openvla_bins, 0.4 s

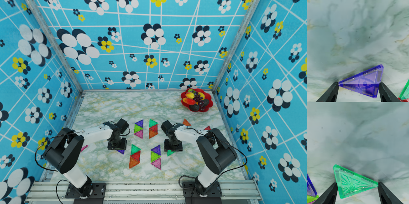R 119 305 892, 1 65 76, 100 -1 0, 62. L -217 298 898, -1 65 76, 100 0 1, 62. Camera 898, 0 -64 -77

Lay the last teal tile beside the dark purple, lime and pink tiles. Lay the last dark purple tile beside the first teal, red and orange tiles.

128 129 130 128 128 128 157 128 128 128 128 128 128 137
